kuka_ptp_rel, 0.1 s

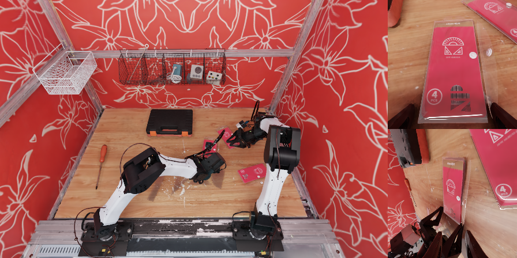R joints -9 117 84 -57 -50 0, 390 -241 87, 13 76 -63, -11 -62 -77, 30. L joints -63 131 86 -10 -38 -40, 328 -119 15, 75 -13 -64, -18 -98 -1, 93. Camera -197 -51 848, 67 0 -74, -1 -100 0

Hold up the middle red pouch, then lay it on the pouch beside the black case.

R: GRIP(29.6)
L: PTP_REL {A1 0.00, A2 -0.01, A3 0.02, A4 -0.13, A5 -0.01, A6 -0.04}
L: GRIP(81.0)
